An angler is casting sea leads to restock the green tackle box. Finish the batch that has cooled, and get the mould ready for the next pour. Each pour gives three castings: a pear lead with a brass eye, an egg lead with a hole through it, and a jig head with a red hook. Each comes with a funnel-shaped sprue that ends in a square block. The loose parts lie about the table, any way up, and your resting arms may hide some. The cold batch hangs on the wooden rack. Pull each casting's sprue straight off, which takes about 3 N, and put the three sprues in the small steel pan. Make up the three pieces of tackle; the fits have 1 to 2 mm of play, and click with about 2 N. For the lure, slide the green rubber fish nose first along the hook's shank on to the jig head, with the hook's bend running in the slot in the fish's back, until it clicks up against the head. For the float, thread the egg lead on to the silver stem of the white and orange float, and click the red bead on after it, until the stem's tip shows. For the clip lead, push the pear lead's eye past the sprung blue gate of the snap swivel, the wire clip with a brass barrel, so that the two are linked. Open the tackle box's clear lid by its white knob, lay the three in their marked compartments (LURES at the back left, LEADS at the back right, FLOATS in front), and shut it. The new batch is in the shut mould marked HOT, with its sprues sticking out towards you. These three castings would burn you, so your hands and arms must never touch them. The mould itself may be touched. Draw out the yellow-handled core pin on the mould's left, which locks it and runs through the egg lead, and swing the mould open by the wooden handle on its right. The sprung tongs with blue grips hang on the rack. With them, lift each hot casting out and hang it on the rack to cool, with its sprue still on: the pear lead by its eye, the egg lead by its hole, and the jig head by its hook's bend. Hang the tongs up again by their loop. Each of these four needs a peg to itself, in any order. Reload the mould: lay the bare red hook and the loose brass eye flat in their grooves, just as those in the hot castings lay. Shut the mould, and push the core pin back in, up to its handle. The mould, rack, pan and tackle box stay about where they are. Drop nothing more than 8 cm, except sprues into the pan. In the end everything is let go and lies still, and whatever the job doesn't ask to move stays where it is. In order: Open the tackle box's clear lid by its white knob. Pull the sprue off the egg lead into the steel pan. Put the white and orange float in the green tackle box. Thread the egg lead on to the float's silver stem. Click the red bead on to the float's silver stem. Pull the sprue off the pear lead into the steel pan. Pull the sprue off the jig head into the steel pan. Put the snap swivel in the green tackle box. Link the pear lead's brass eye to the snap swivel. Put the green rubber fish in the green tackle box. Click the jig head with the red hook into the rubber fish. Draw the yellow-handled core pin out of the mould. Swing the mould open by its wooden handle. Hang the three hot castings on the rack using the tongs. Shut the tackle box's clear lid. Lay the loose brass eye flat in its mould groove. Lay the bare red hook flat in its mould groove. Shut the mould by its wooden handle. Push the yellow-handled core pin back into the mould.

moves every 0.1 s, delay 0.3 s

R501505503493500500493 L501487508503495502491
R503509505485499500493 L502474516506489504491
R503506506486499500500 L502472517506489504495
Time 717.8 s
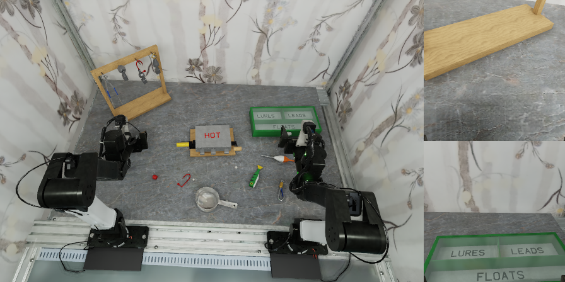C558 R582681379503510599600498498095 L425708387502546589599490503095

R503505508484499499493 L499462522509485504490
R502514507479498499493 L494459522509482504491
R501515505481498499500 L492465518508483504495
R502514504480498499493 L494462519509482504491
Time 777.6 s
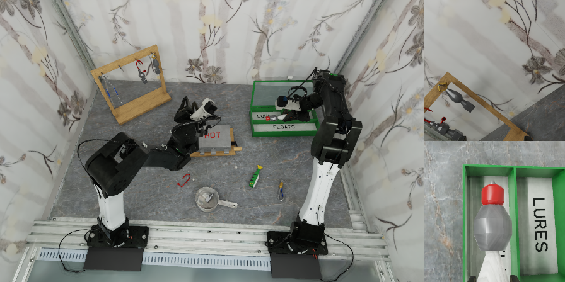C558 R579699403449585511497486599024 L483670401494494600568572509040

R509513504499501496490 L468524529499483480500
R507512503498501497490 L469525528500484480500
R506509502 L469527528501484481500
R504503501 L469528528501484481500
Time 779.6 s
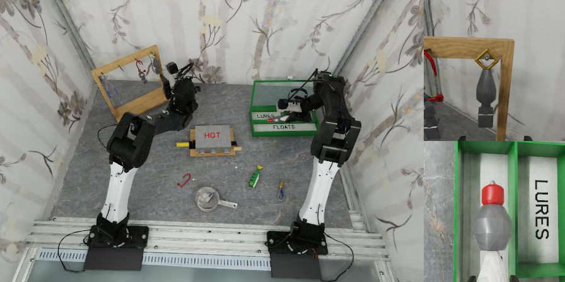C558 R582703405454588511496485599024 L458668434446495584584496554040

L494532501492496504500
L494530501492496504500
L494529501492496504500
R499498500 L494526501493496503500
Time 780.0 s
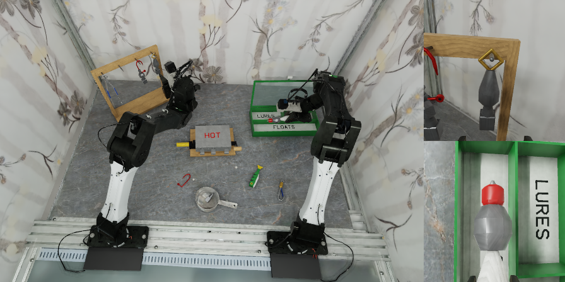C558 R582703404454588511496486599024 L457668435444496583583493555040

R500498500 L495517500495497502500
L497506499498498501500
hold
L500498500
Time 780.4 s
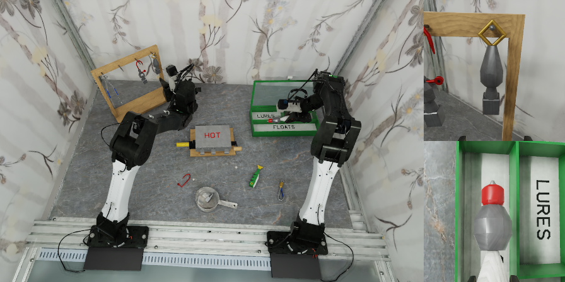C558 R582703404454588511496486599024 L456675435442499582582499558040

L500498500
L501498500
L501498500
L501498500
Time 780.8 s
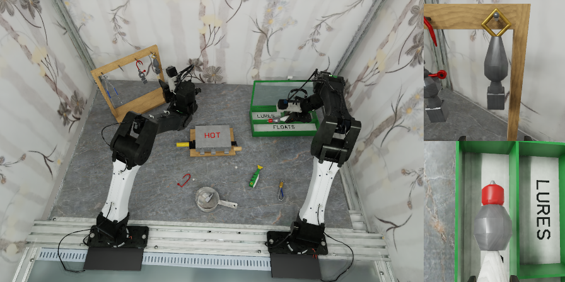C558 R582703404454588510496486599024 L455676435441500581581500559040

L501498500
L501498500
L501498500
L501498500
R500506501 L494499509
R500514501 L488499518501501501500
R500514501 L488501517
R500517502 L486507518
R501515505 L489509517498502502500
R501516504 L493507519499503502500
R501512504 L495506514498503502500
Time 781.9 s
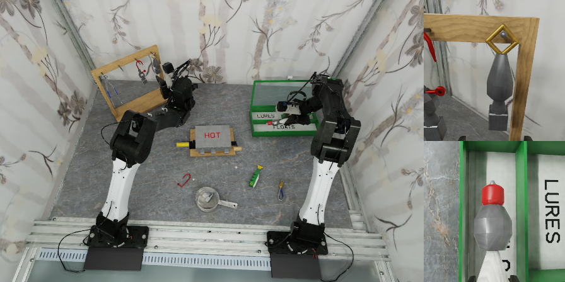C558 R582706403453588509496488599024 L451675438439498579579497561040

R501511504 L496507512498503502500
R501511503 L497507511498503502500
R501512502 L497507511498502503500
R500513501 L496508511497502503500
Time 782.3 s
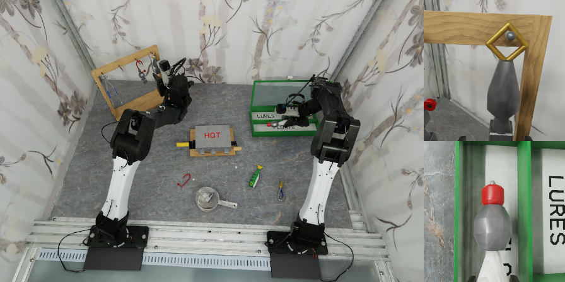C558 R582710404453588510496487599024 L448675443439498579579497561040

R500512502 L495508511497502503500
R500512502 L495506511498502502500
R501511502 L496506510498502502500
R500510502 L498507507497502502500
